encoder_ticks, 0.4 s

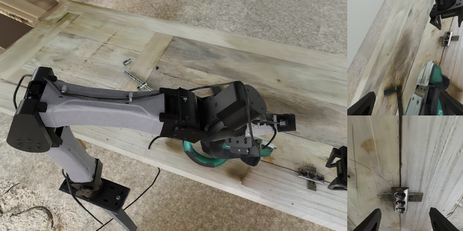R joints -16 96 63 -60 -7 72, 268 -361 57, -2 15 -99, -100 -3 1, 68. L joints -68 88 77 -24 -23 27, 233 -84 259, 65 -55 -53, -75 -33 -58, 91. Camera -118 -1 705, 55 20 -81, 34 -94 0
1863,3136,2770,1361,1968,2867,68,1275,3048,2923,1779,1790,2351,91

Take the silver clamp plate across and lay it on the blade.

1955,2986,2783,1261,2156,2887,92,1275,3048,2923,1779,1790,2351,92
